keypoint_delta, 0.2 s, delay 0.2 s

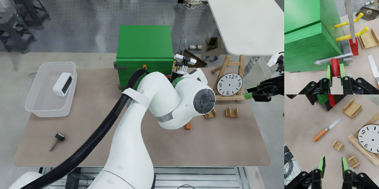R 422 605 406, -51 81 30, 66 14 74, 39. L 110 640 501, -15 66 74, 97 26 -3, 20. Camera 867, -1 83 56, 100 1 0

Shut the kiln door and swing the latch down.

R500500500497499497503500503 L506511501465494499505501498
